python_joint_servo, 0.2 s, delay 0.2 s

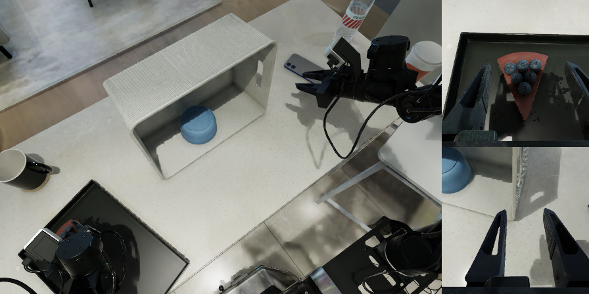R joints -13 102 -42 -33 30 -19, 436 -350 201, 81 31 -50, 37 -93 2, 34. L joints -18 124 -30 -63 38 -23, 422 311 95, 78 39 -49, 43 -90 -3, 68. Camera 193 34 724, 34 -21 -92, -52 -85 0
right.servo_j([-0.233, 1.779, -0.729, -0.570, 0.525, -0.330])
right.gripper.move(0.034)
left.servo_j([-0.320, 2.159, -0.519, -1.104, 0.672, -0.393])
left.gripper.move(0.068)

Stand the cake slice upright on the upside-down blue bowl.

right.gripper.move(0.035)
left.servo_j([-0.306, 2.155, -0.534, -1.087, 0.665, -0.410])
